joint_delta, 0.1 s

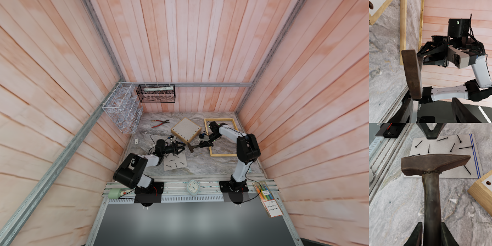R joints 17 108 76 -61 -51 -86, 277 -83 107, -27 73 -63, 96 24 -12, 21. L joints -22 84 19 55 53 -87, 247 56 149, 24 -97 -11, 11 -8 99, 47. Camera -114 66 878, 63 -2 -77, -2 -100 1

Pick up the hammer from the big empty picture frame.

R459474513556480435479 L504399549148454577470
